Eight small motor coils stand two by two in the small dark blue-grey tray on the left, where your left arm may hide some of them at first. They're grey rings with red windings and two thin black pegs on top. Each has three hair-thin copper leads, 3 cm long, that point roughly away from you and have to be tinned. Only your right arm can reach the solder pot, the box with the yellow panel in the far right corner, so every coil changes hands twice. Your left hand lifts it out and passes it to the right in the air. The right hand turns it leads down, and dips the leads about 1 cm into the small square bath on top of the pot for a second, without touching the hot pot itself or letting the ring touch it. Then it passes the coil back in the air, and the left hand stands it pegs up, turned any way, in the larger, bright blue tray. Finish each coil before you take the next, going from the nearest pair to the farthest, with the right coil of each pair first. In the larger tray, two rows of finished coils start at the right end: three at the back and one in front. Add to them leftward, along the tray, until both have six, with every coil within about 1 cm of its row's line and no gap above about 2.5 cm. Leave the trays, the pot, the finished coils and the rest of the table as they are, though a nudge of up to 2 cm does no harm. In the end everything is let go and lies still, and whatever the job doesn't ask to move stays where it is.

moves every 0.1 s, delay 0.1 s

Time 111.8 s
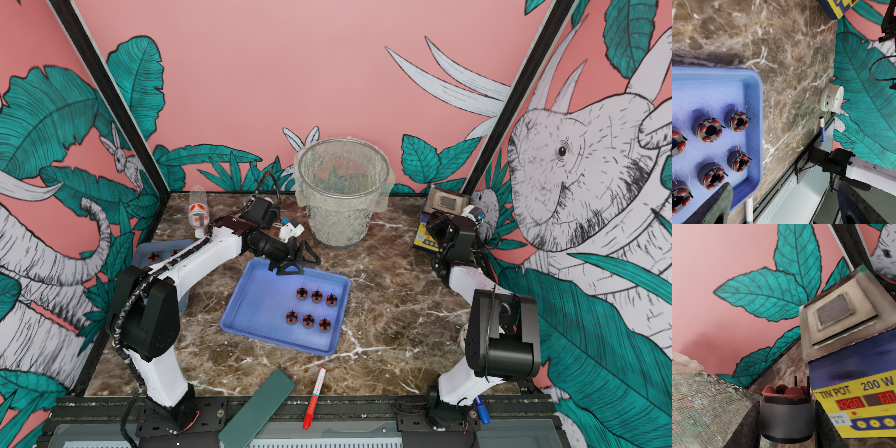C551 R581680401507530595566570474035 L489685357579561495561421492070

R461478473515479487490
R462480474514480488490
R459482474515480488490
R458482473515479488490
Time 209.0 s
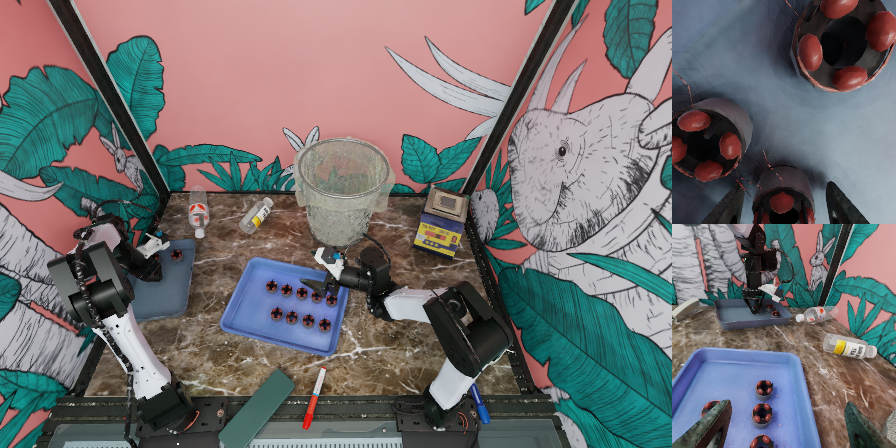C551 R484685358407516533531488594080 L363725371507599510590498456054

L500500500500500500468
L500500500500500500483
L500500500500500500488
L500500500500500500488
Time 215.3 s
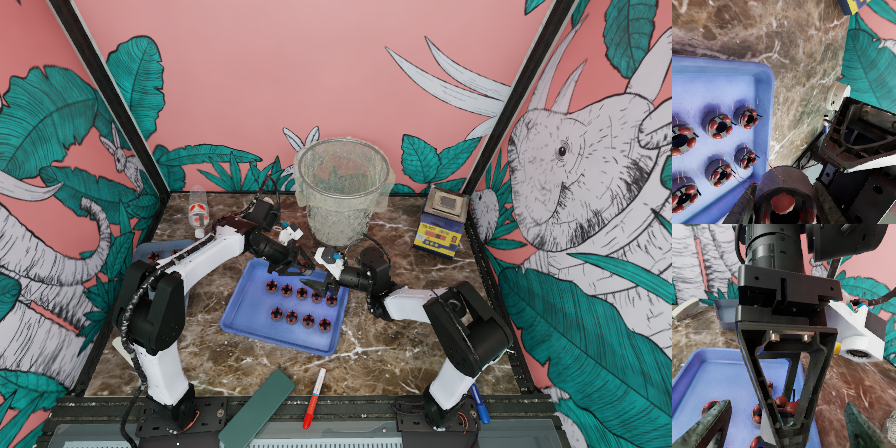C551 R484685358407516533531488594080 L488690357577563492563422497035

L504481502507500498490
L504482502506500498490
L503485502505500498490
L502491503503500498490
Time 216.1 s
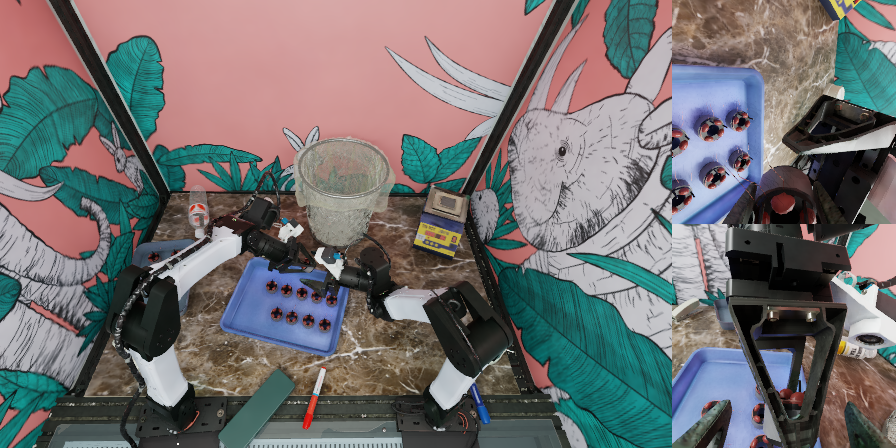C551 R484685358407516533531488594080 L488686357579562495561421493035

hold
hold
hold
hold
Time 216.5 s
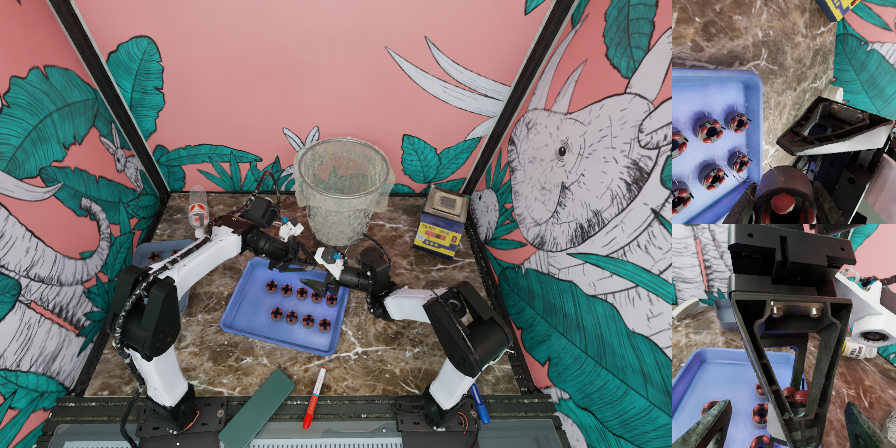C551 R484685358407516533531488594080 L489685358579561496561421492035

hold
R500500500500500500460
R500500500500500500460
R500500499500500500461
R499500498500499500481
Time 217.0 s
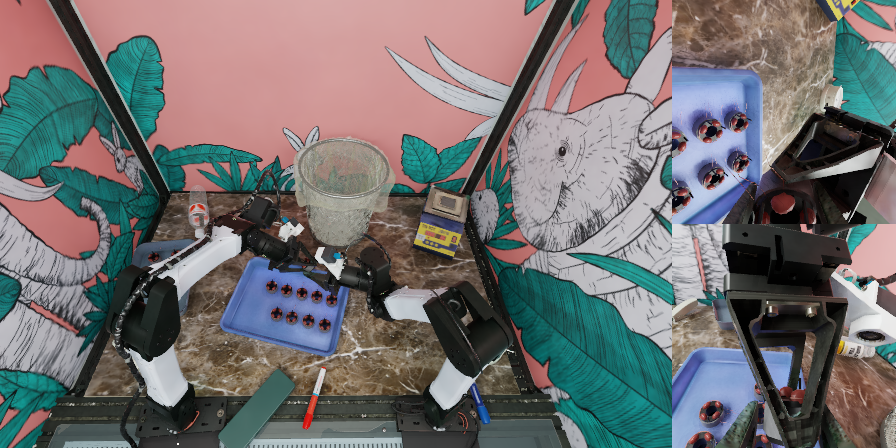C551 R485685359407516534532488594038 L489685357579561495561421493035

R499500497500499500488 L500502501
R499500498500499500488
R499501498500499500488
R499500498 L500501501500500500520
R499500498 L500502501500500500520
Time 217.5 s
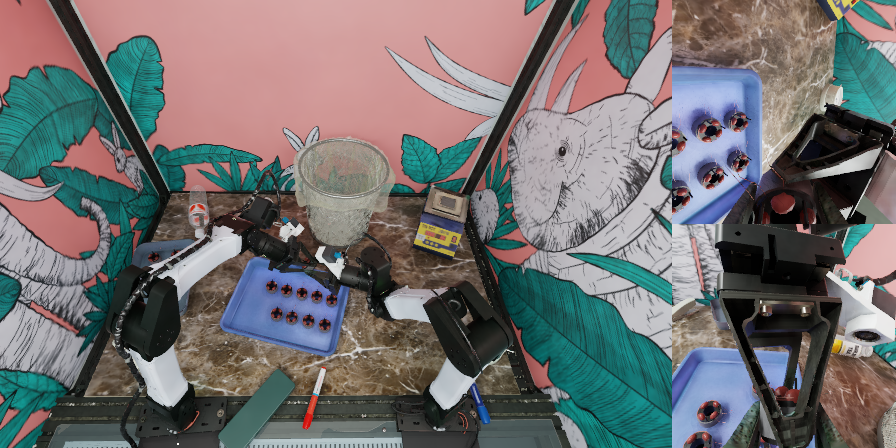C551 R485685359407516534532488594035 L489685357579561495561421493037

R499500498 L500502500500500501515
L499502499
L499503498
L498503499
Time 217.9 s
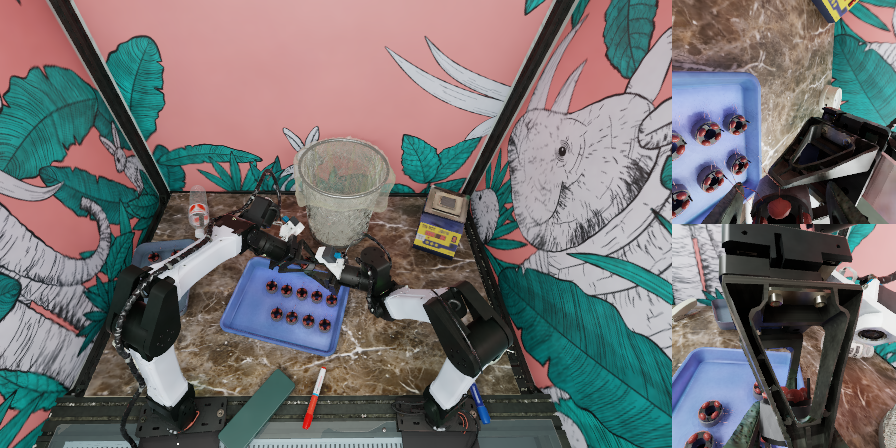C551 R485685359407515533532488594035 L489684358579561496560421492054

R507506497 L498503498498500501516
R514512496 L498503498498500501516
R523518494 L499502498499500501509
R528520494 L499501498
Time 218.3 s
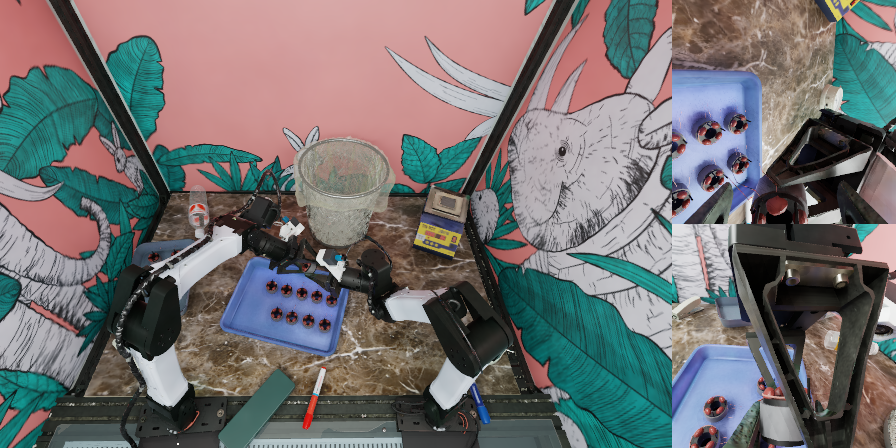C551 R486688357407517532531489595035 L489685358579561495561421492070

R536512498500506505490
R541504500498511509490
R535496501498511510490
R536487506498513512490
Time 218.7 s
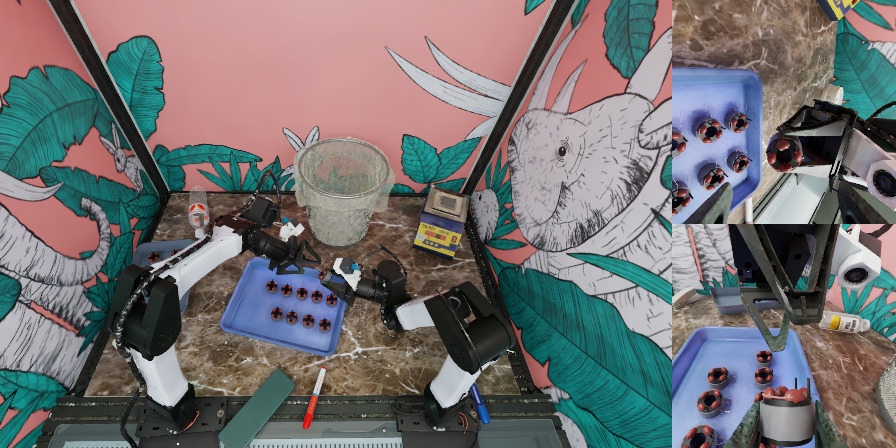C551 R498695356409517538537494593035 L489685358579561495561421493070

R538479510498515513490
R535480509499514512490
R538477511498516512490
R540475513498517513490
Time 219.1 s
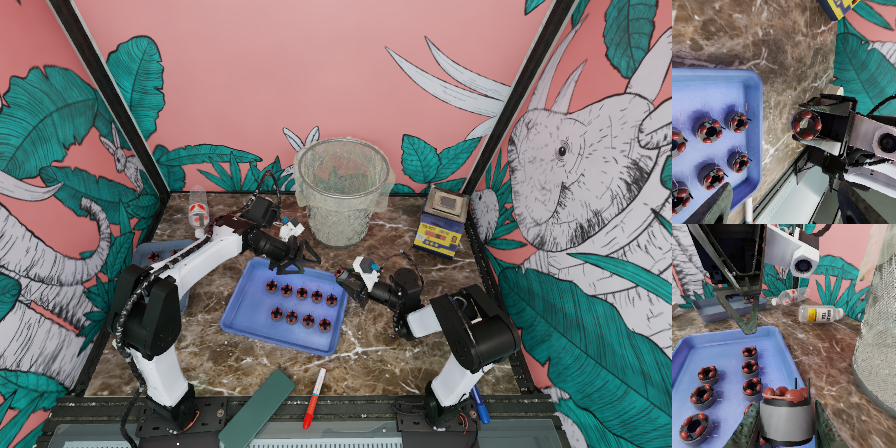C551 R508694358413512549549503587035 L489685358579561495561421493070

R536477512498516511490
R539477514497517512490
R540478515496518512490
R536481513496516511490
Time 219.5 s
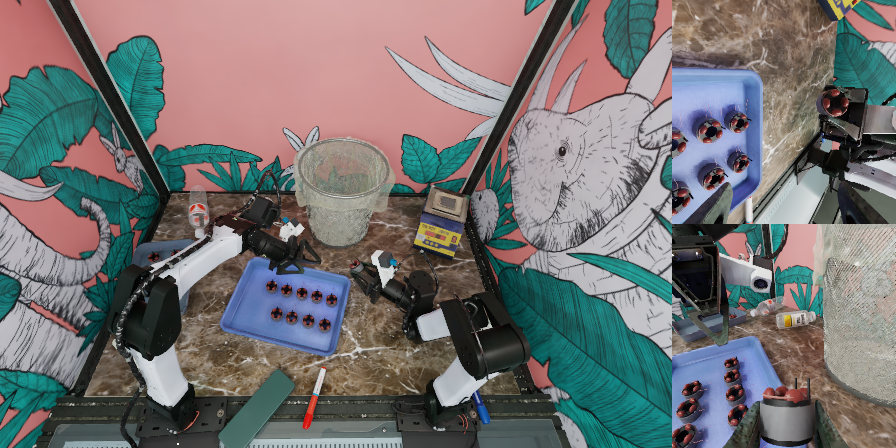C551 R519690362420507560561512579035 L489685358579562495561421493070

R539481515496518511490
R541481516495518512490
R537484514495517511490
R539486517493518511490
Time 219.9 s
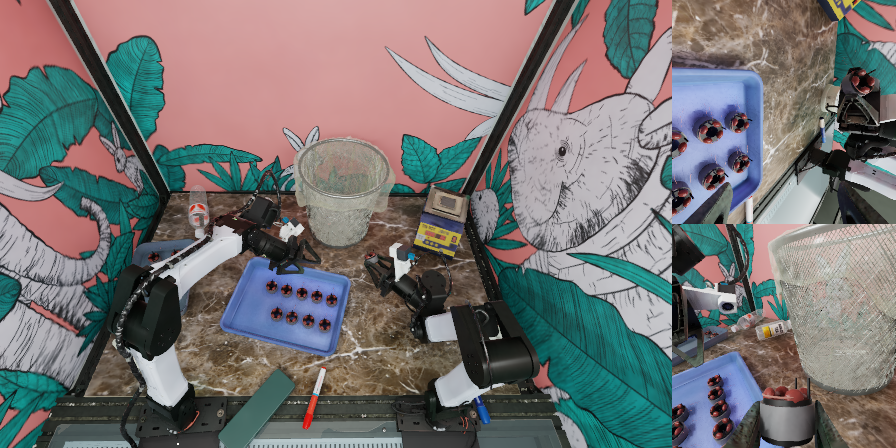C551 R529685366430503571570521568035 L489685358579562495561421493070

R540487518492518512490
R536489517493516511490
R540485521493518511490
R540482525494519512490
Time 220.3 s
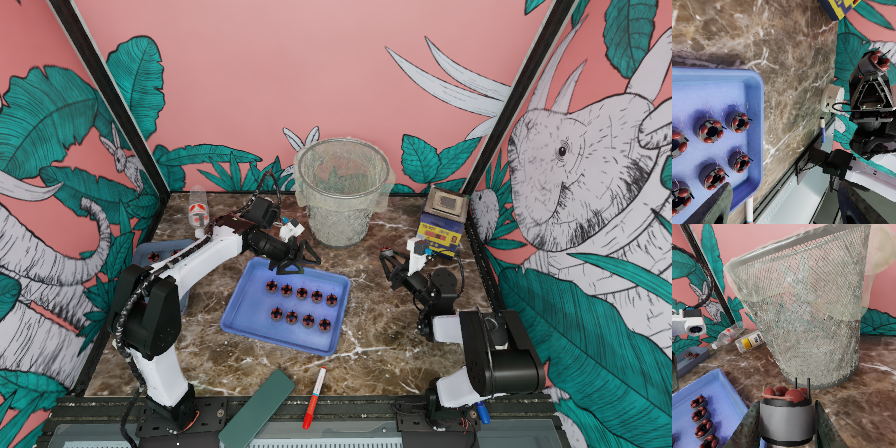C551 R539684371441503581577533555035 L489686357578562495561421493070

R536481522495517510490
R539481524495519511490
R541483525494520511490
R537483522495518510490
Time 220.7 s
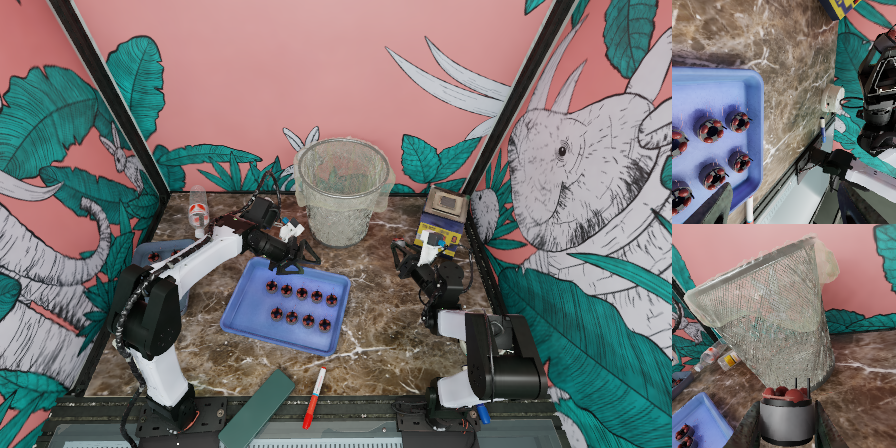C551 R548681377453505588580544540035 L489686357578562495561421493070

R540482524495519510490
R542483525494520511490
R538483523496518510490
R539484525495519510490
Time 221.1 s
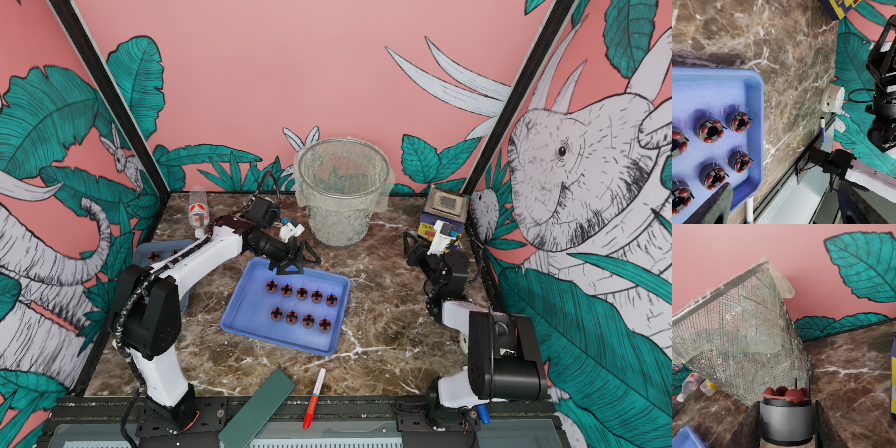C551 R558678385467508594581553524035 L489686357578562495561421493070

R540488527494520511490
R537491525494518510490
R540493527493520511490
R541495528492521511490
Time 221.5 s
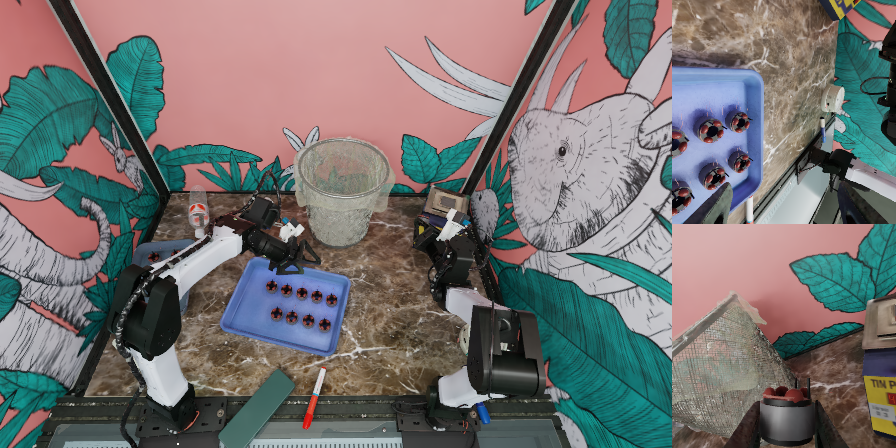C551 R566675392480511597579561509035 L489686357578562495561421493070

R537494525493519510490
R539494527494520510490
R541496528493521511490
R537497526494519509490
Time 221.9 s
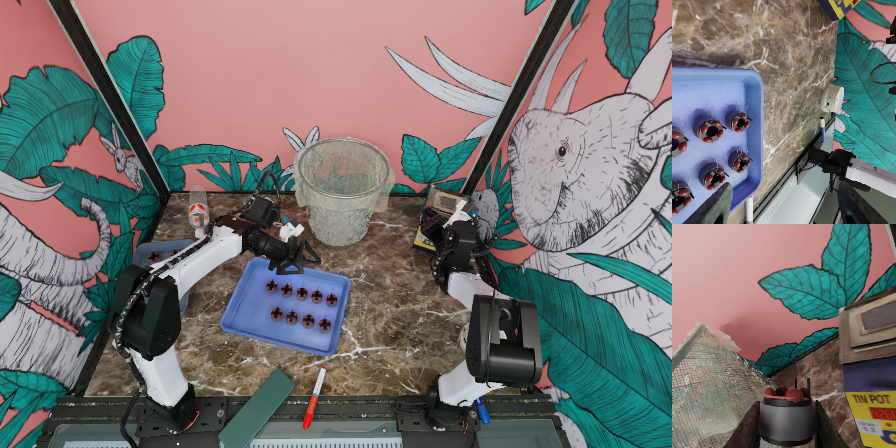C551 R574674401494518598573568492035 L489685357579562495561421493070

R538497527494520510490
R538497528493521510490
R535497525494519509490
R536499526494520509490
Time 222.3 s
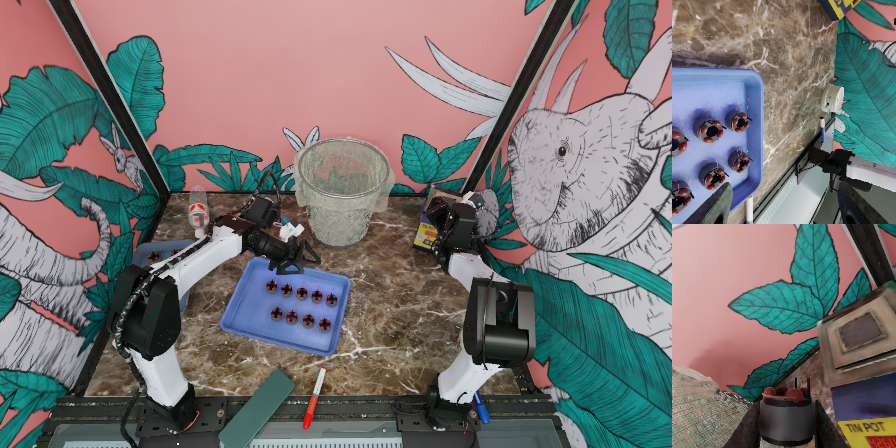C551 R582674411507525597564573476035 L489685357579562495561421493070

R537503527493521510490
R533503525494519509490
R533506525493520509490
R533508525493522510490
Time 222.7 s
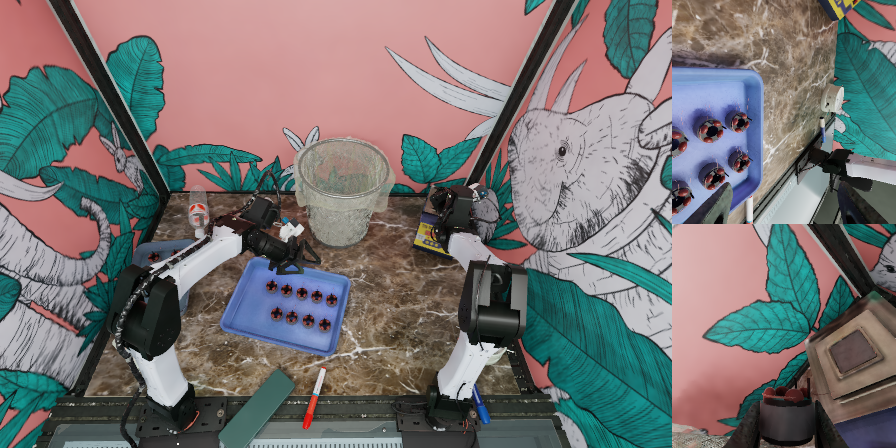C551 R588675421518533593553576463035 L489685357579562495561421493070

R530506523494520508490
R528512522493520509490
R526517518493520508490
R525518519493520508490
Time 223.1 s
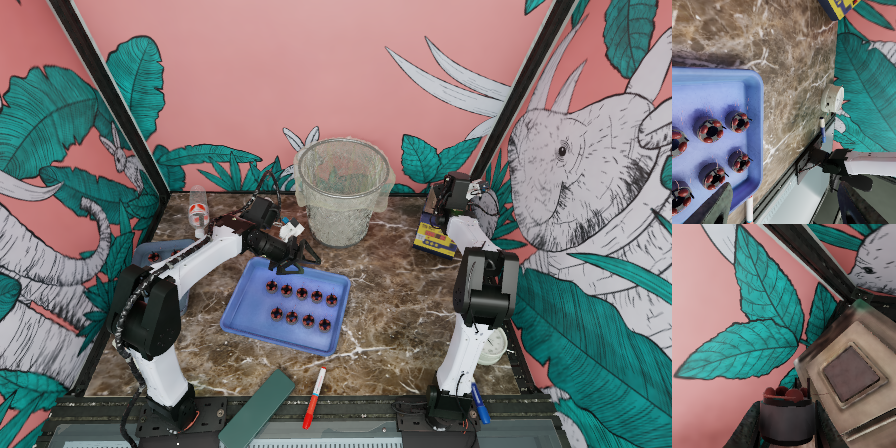C551 R594678430527540587542577451035 L489685357579562495561421493070

R519513509495515505490
R513514500496511503490
R509512495499508501490
R508511497500506499490
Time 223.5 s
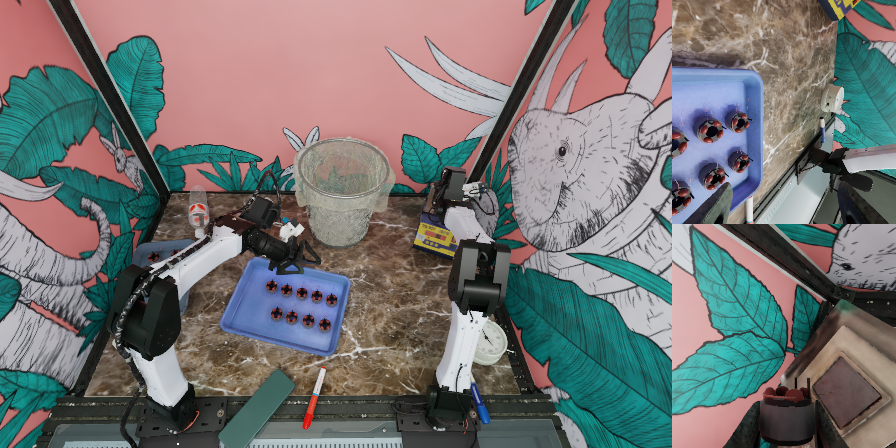C551 R598684435535548580529576442035 L489685357579562495561421493070

R507513497500505499490
R507514498501505498490
R507512499501504498490
R507509500502504498490
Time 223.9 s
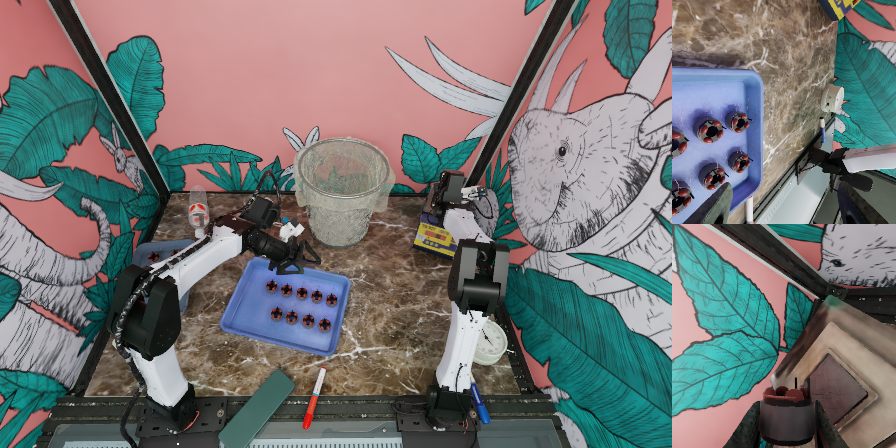C551 R599688434535550579528575440035 L489685357579562495561421493070

R506507501503504498490
R506507500503504498490
R507505500502504498490
R506503500502504498490
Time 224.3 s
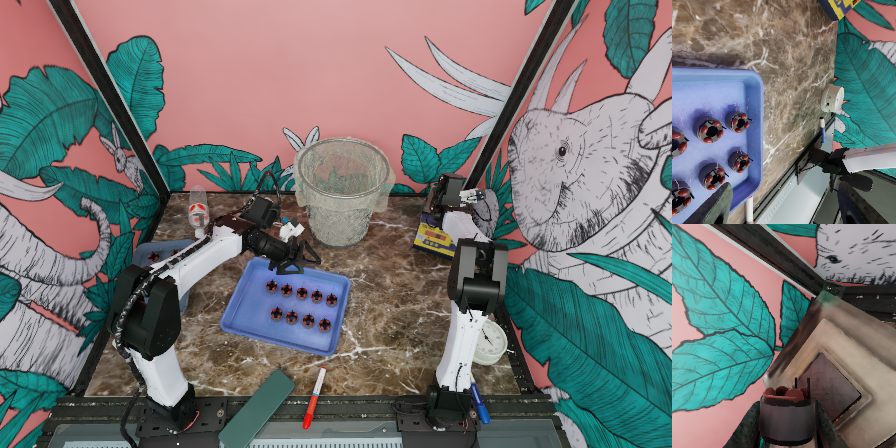C551 R599691434535550579528575440035 L489685357579562495561421493070

R506500500502504498490
R506499500502504498490
R506499500502504498490
R506499500502504498490
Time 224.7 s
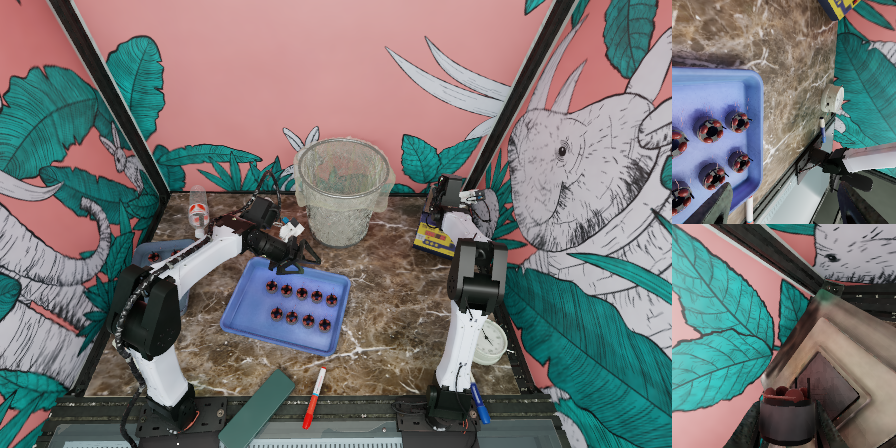C551 R599692434535550579528575440035 L489685357579562495561421493070

R506500500502504498490
R504501499501503499490
R502501499
hold
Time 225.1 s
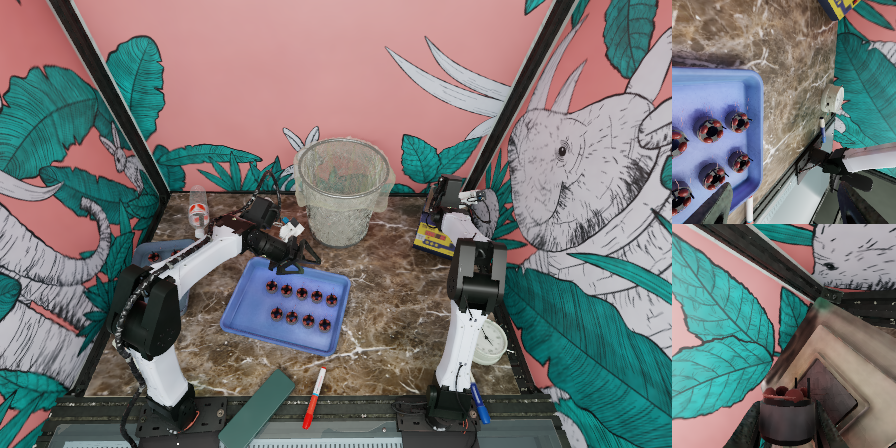C551 R600691434539548579527576440035 L489685357579562495561421493070

hold
hold
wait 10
R500482500
R500464500
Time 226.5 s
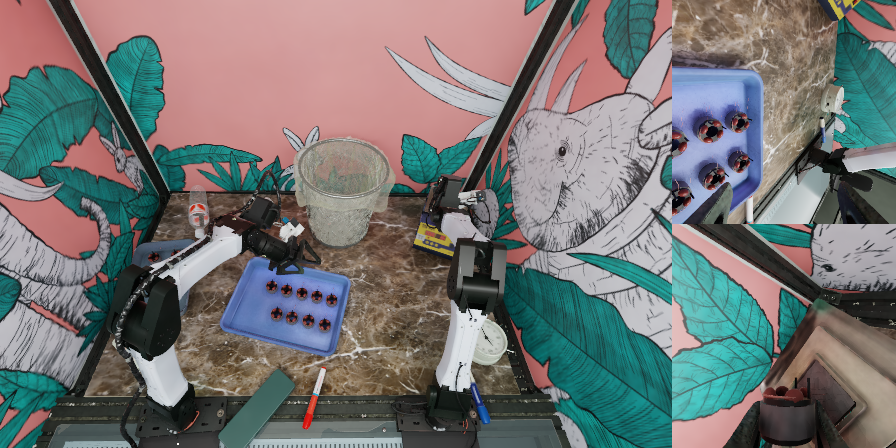C551 R600692434540548578527576440035 L489685357579562495561421493070

R493454486503493496490
R487446473507486492490
R480452460509481489490
R479449461513480487490
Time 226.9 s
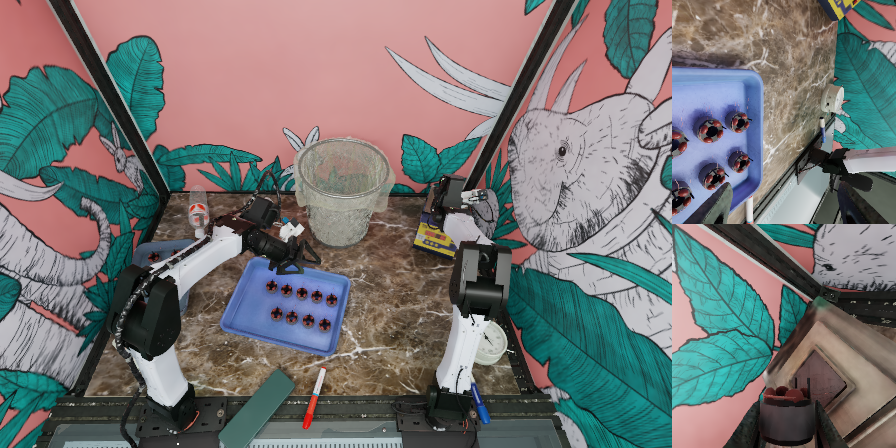C551 R598688428536549579532573440035 L489685357579562495561421493070

R481450474515482488490
R480455476515481487490
R477460474515481487490
R479464474514482488490
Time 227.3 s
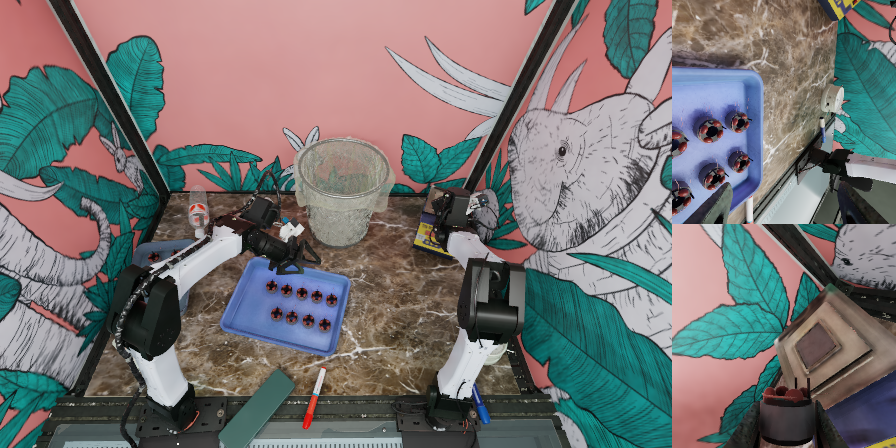C551 R591683417524542588548574452035 L489685357579562495561421493070

R477464473515482488490
R474463473516481487490
R476466474515483488490
R473469474515482488490
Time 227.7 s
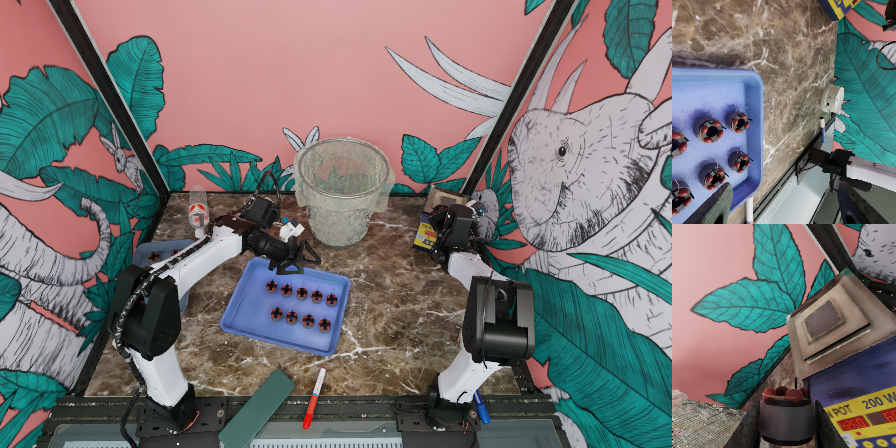C551 R584682406513535593560572465035 L489685357579562495561421493070

R471470474516481487490
R472473475515483488490
R469475475515482488490
R465475475516481487490
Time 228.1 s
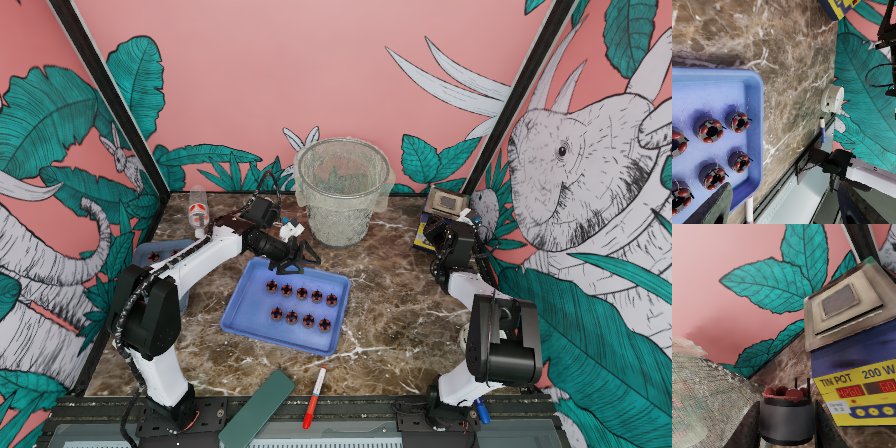C551 R578681397501528596570569479035 L489685357579562495561421493070

R467477476515482488490
R464479475515481488490
R463479475516480488490
R465480476515482488490
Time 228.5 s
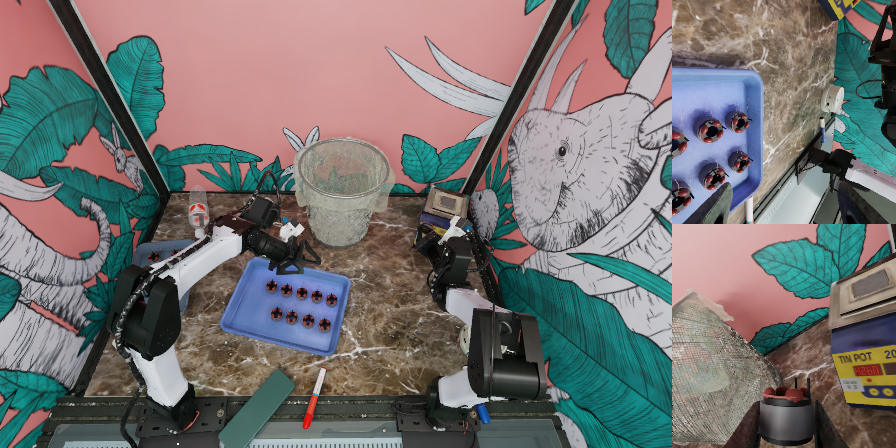C551 R570682391490522597576564493035 L489685357579562495561421493070

R463483476515481488490
R461483475516481488490
R465485477515482489490
R463486476515481489490
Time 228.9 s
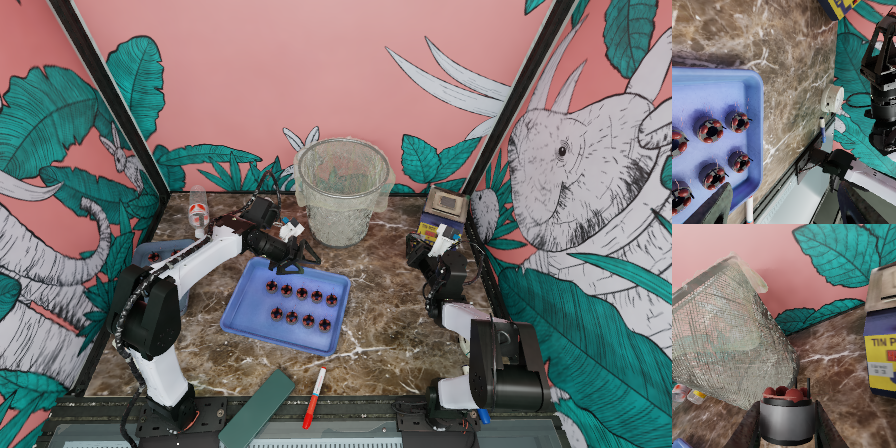C551 R560683383475517595581557511035 L489685357579562495561421493070

R462486476516481488490
R464486478515482489490
R461489477515482489490
R461490477515482489490
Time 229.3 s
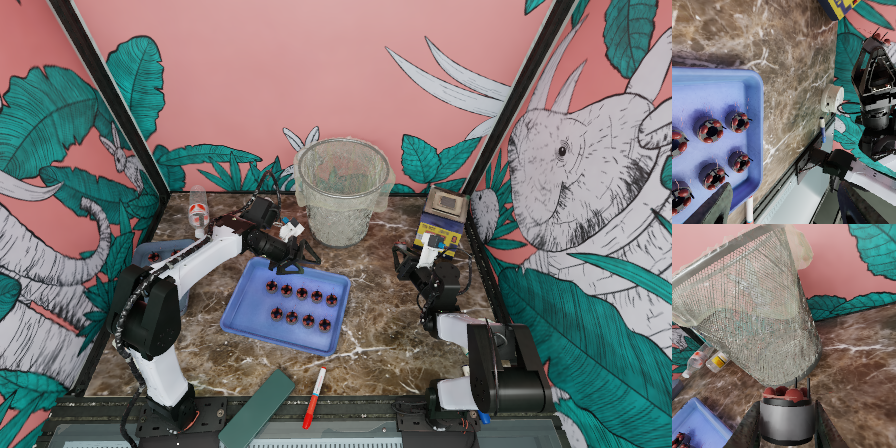C551 R548685375459513590582548531035 L489685357579562495561421493070

R464491479514483489490
R463495479514483489490
R462497480514482489490
R464500481512483490490
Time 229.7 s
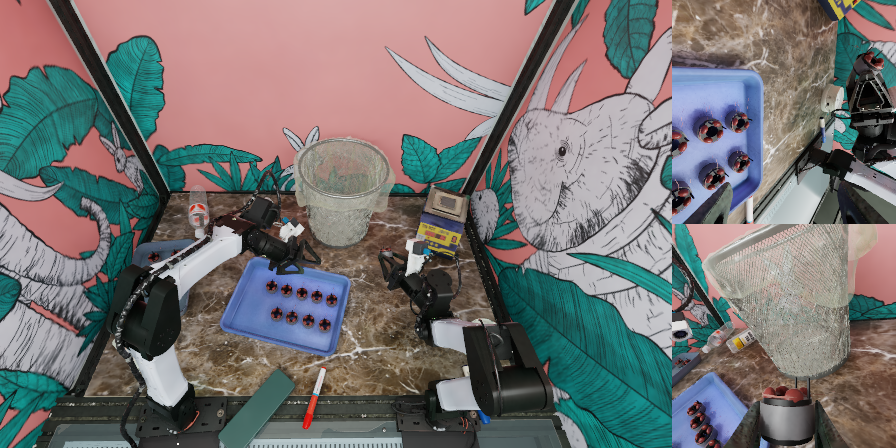C551 R537686369445509583579537548035 L489685357579562495561421493070

R463503481511483490490
R462502481512483489490
R464502483511484490490
R463504483511484490490
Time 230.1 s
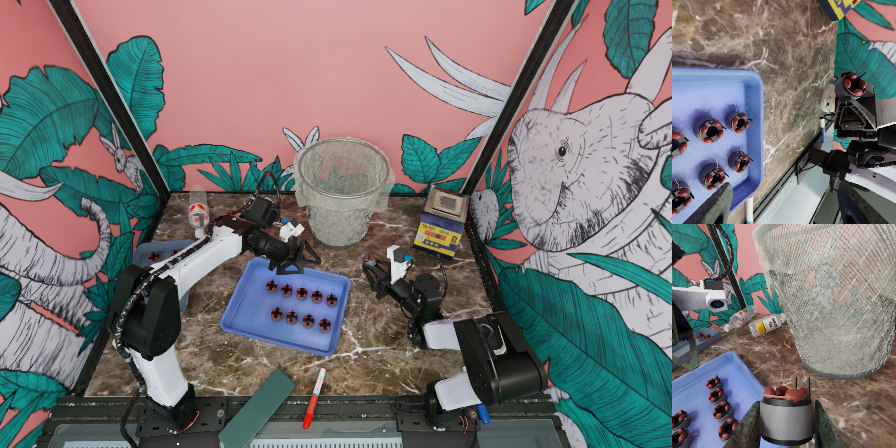C551 R525688364433509573573526563035 L489685357579562495561421493070

R462504485511483490490
R464502487511484491490
R462498490512483491490
R459494493513483491490
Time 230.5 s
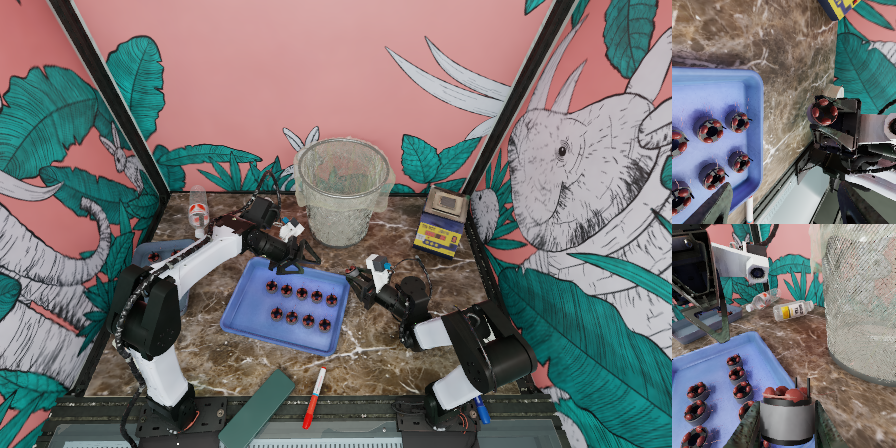C551 R515693358424513563565517574035 L489685357579562495561421493070

R461494494512484492490
R459497495510483491490
R460500497508484490490
R461500498507484490490
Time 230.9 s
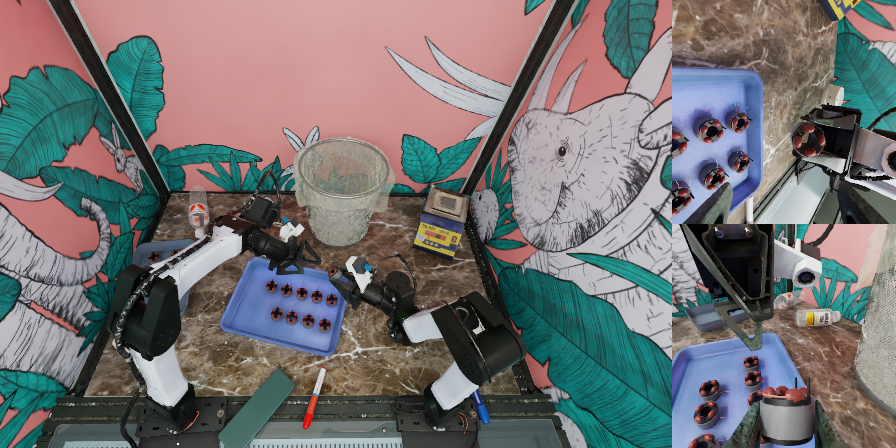C551 R503692356416512552553504585035 L489685357579562495561421493070

R466494501505489493490
R472490504502493495490
R477488506500496497490
R480488508500498498490
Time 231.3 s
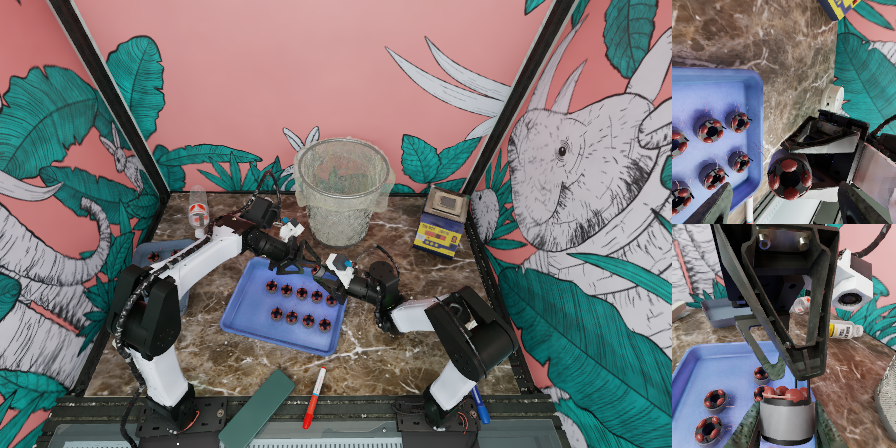C551 R491690356411515542542495591035 L489685357579562495561421493070

R486492507
R489495506
R494498505
R496498504
